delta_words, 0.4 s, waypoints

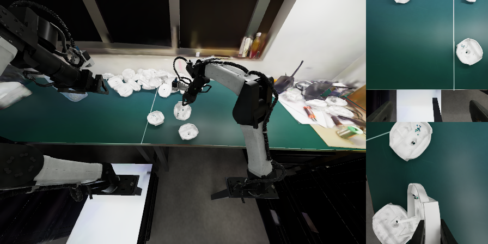R 9 415 473, -46 89 2, 25 10 96, 19. L -355 255 358, 0 89 45, 100 1 -1, 91. Camera 557, 0 78 62, 100 0 0

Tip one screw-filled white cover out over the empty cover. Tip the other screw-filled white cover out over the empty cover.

R left 5 up 31 away 12 tipaway 7 tipleft 2 close 3 L right 0 open 1
